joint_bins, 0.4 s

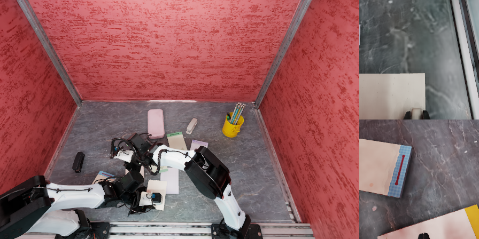R joints 56 122 87 -16 -19 -21, 265 173 78, 7 67 -74, 99 -11 -1, 0. L joints -55 78 22 0 24 32, 101 40 26, -6 -65 -76, -100 8 1, 8. Camera -118 -63 884, 63 -1 -77, 1 -100 2

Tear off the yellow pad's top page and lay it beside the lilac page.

128 128 129 127 128 128 0 128 128 128 128 128 128 0
